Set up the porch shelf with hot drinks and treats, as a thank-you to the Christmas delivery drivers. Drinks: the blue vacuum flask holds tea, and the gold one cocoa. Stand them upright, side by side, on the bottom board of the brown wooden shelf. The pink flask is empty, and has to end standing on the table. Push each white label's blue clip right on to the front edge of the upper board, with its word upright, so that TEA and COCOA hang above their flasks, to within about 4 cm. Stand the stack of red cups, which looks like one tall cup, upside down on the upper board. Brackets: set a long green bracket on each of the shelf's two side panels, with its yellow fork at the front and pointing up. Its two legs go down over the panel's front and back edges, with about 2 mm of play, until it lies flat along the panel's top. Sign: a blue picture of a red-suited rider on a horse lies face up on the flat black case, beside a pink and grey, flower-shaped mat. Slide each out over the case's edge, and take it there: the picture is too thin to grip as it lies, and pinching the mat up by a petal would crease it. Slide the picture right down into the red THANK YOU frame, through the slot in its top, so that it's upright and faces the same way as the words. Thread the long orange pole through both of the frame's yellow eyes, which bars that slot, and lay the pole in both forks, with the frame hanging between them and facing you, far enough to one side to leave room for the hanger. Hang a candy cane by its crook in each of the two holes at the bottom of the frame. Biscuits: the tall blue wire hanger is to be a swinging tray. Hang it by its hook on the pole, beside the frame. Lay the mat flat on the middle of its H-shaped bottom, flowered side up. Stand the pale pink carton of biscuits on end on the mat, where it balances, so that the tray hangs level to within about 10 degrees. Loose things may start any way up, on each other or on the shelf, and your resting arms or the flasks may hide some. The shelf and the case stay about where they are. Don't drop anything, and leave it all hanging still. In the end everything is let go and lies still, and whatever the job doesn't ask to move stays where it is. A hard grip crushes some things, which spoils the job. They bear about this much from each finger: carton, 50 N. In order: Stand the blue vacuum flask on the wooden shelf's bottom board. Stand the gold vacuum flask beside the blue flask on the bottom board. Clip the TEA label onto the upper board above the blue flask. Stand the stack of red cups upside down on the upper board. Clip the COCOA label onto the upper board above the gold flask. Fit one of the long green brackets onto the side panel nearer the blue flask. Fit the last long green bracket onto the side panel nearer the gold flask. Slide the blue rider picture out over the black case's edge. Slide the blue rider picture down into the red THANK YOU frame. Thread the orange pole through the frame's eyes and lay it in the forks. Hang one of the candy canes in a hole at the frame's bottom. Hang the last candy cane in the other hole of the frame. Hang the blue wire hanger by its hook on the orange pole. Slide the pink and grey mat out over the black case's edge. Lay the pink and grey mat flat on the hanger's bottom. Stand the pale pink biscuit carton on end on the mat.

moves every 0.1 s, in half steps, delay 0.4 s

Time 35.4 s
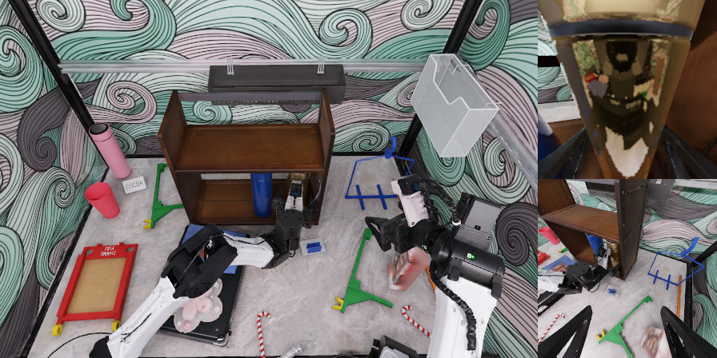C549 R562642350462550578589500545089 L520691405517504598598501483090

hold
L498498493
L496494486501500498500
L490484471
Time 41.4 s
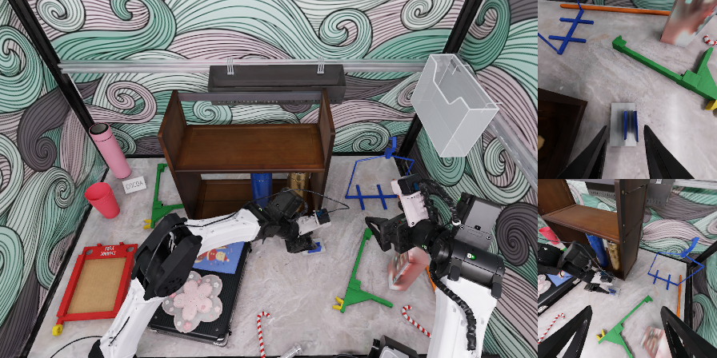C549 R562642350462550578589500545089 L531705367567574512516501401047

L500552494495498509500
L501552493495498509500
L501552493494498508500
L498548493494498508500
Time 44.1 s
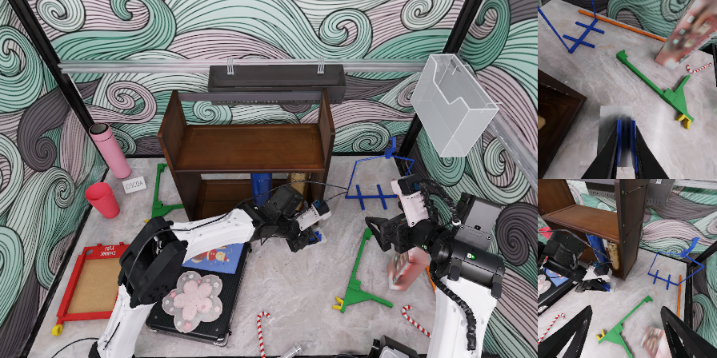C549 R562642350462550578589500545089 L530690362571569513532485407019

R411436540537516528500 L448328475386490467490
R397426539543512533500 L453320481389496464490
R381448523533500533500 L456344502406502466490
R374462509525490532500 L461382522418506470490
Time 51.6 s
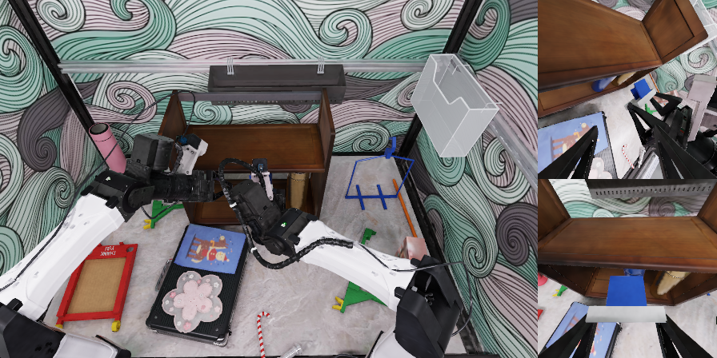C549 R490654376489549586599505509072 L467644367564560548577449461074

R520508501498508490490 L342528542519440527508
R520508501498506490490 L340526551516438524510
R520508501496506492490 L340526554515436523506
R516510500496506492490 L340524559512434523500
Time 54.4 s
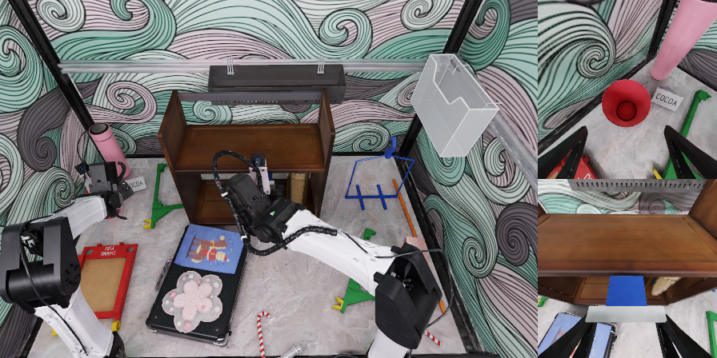C549 R493656380500551586600500501072 L371688396445563554570500572098

R498502524
R495506525500500500490
R490506521
R487504512
R488506508
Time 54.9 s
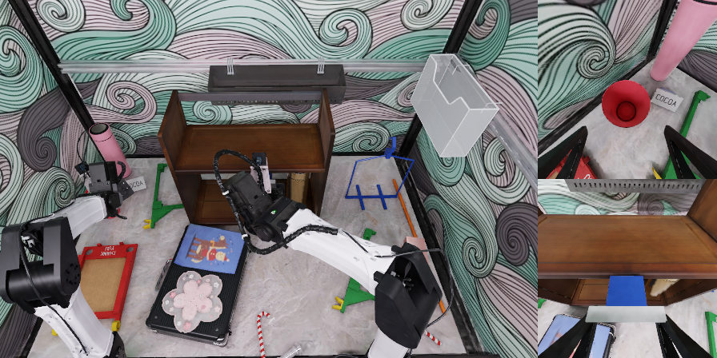C549 R494656381501551586600499500072 L371688396445563554570499572098

R491506505
R492506504
R490506502
R490506502
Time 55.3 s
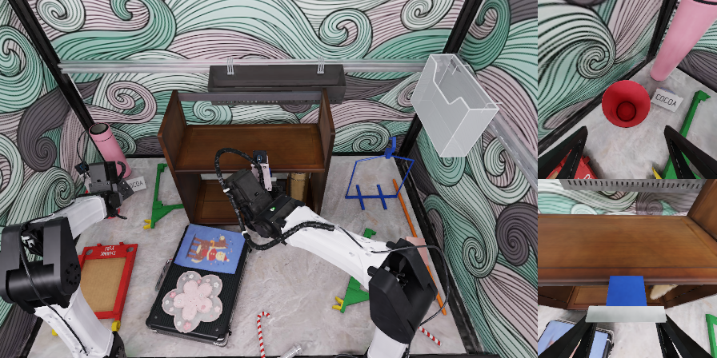C549 R494657384502550586600499499072 L371688396445563554570499572098

R492506501
R492506501
R494506500
R496506499
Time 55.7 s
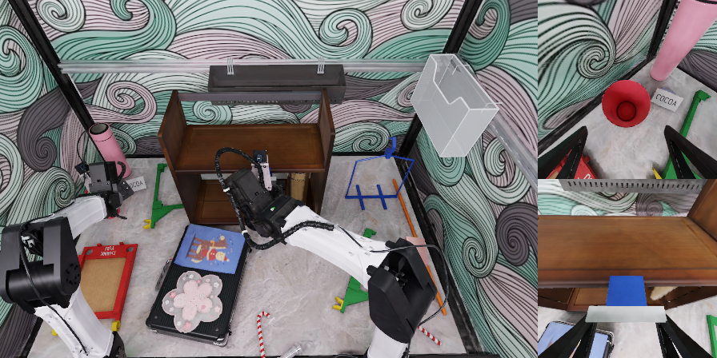C549 R494657384502550587600499499072 L371688396445563554570500572098

R497506497
R498506499
R498506499
R498504499
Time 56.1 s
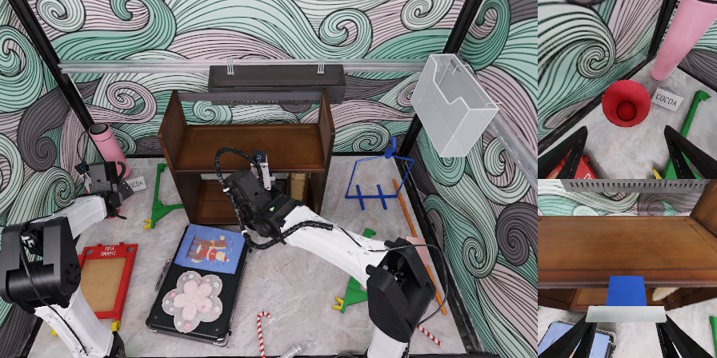C549 R494658384501550587600500499072 L371688396445563554570500572098

R498504499
R500506497
R501504498
R501504498
R503504497
R503504497
R503504500
R502504501
R502506507
R503504513
R502504520
R502504525
R502504528
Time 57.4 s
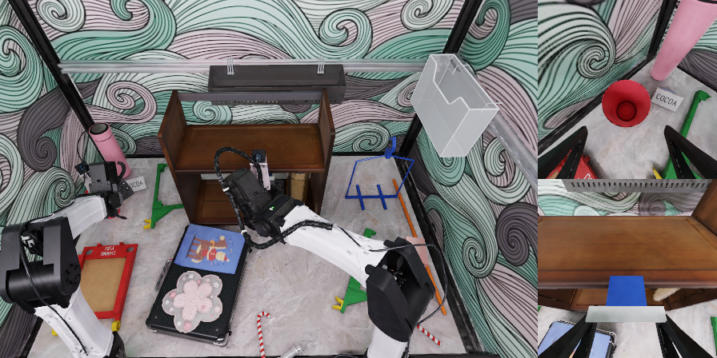C549 R493658385500550586600500500072 L371688396445563554570500572098

R502504528
R502502523
R501502517
R502504510
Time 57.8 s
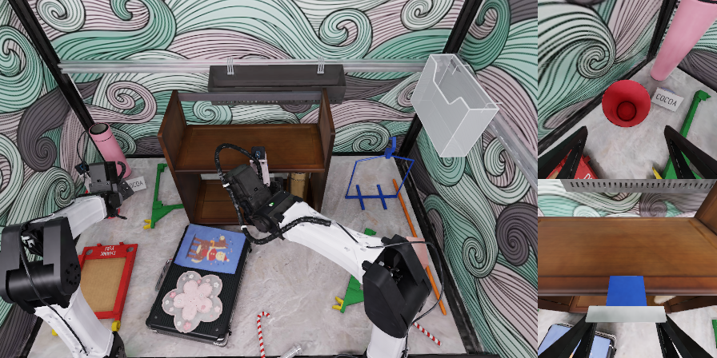C549 R493658387500551586600500500072 L371688396445563554570500572098

R502502510
R502502510
R502502510
R502502510
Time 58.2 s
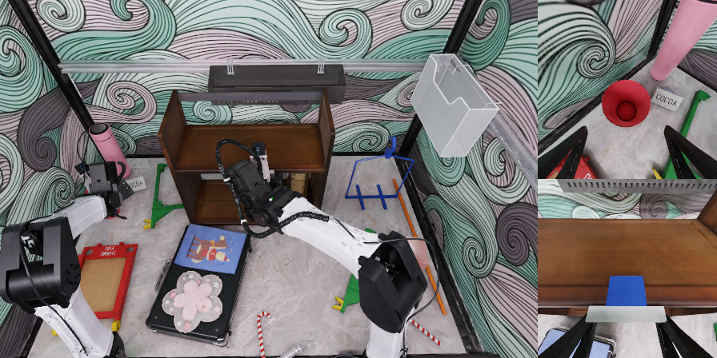C549 R493658390500551586600500500072 L371688396445564554570500572098

R502502510
R502502510
R502502510
R502502507
R503502505
R502502504
R502502504
R502502504
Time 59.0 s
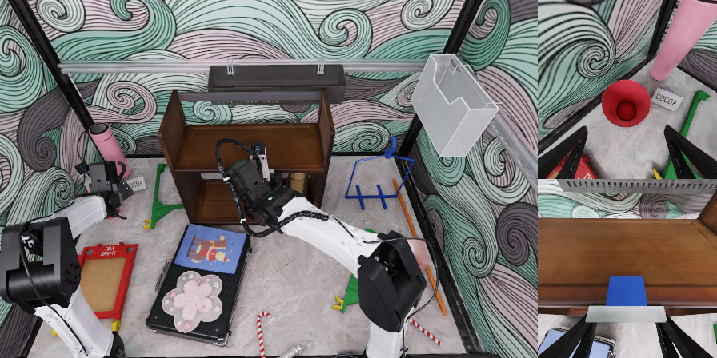C549 R493658390500551586600499500072 L371688396445564554570500572098

R503502503
R503502503
R503502503
R503502503
R503502503
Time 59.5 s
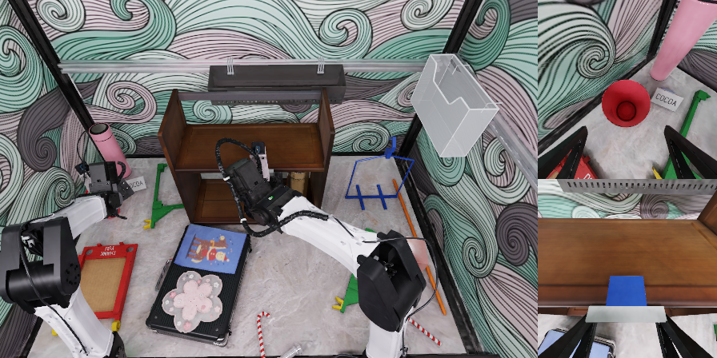C549 R493658391500551586600499501072 L371688396445564554570500572098

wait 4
R503502500500502500520
R503502500500502500520
R503502500500502500518
R496490492
R492478485505498504500
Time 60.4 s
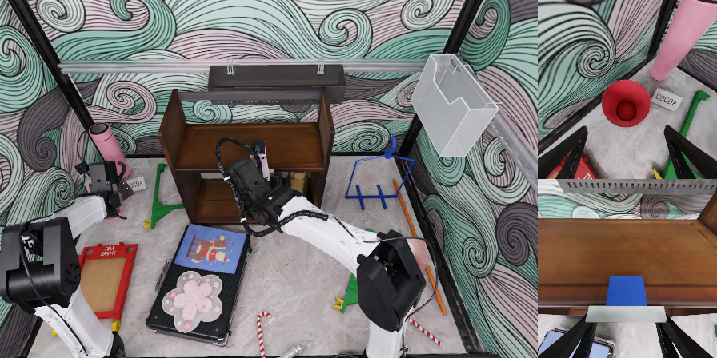C549 R493658391500551586600500501072 L371688396445564554570500572098

R495478488
R496478489
R498478490
R502478494
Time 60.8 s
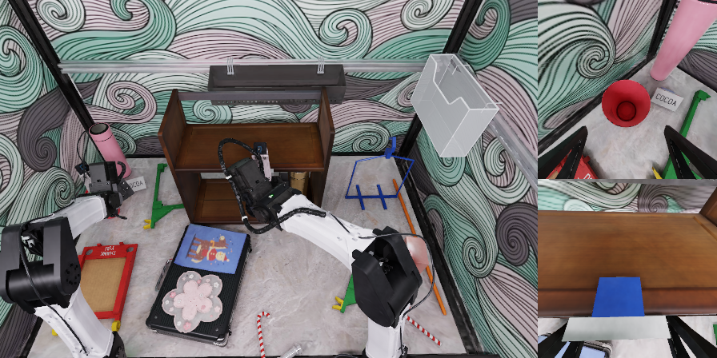C549 R494661393502553585600498499091 L371688396445564554570500572098

R503484497
R503494500
hold
hold
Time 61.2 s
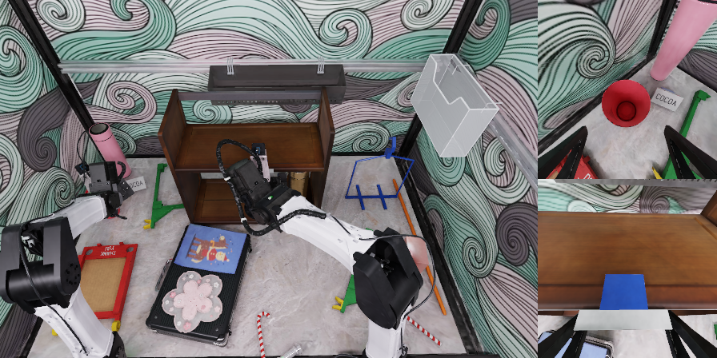C549 R493660392501552585600499500091 L371688396445564554570500572098

hold
hold
hold
hold
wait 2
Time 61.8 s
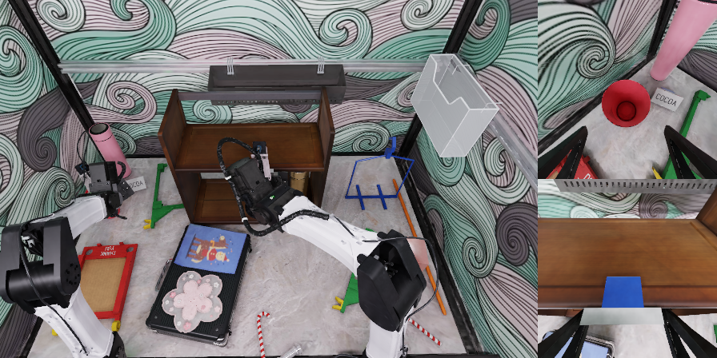C549 R494658391500551586600500500091 L371688396445564554570500572098

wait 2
L496502505
L493506512502502501500
L482516524
L473528535503504503500
L461542537502502501500
L456548534499500502500
L461540530
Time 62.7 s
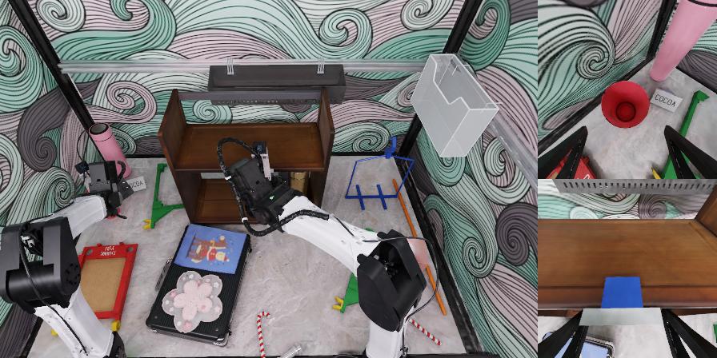C549 R494658391501551586600500499091 L371688397445563555570499572098

L470530527
L479520519
L484514513
L488508508
